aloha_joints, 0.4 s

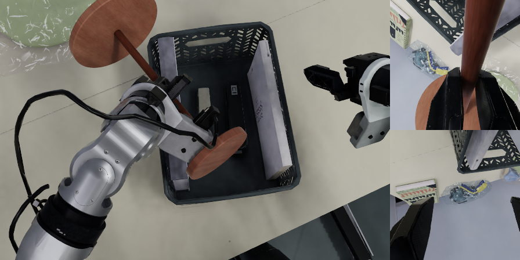R joints -124 -104 93 2 -35 -59 29, 304 -239 245, 64 15 -75, 7 97 25, 67. L joints -107 44 -61 13 8 -10 -74, 364 -7 258, 45 -36 -82, -26 82 -51, 11. Camera 151 37 833, 24 -10 -97, -39 -92 0
[-1.874, 0.772, -1.064, 0.220, 0.133, -0.180, -1.296, 0.13, -2.160, -1.820, 1.623, 0.040, -0.615, -1.028, 0.513, 0.80]

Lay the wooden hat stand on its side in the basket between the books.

[-2.022, 0.501, -1.160, 0.515, 0.252, -0.473, -1.291, 0.00, -2.195, -1.837, 1.579, 0.232, -0.752, -1.219, 0.315, 0.91]
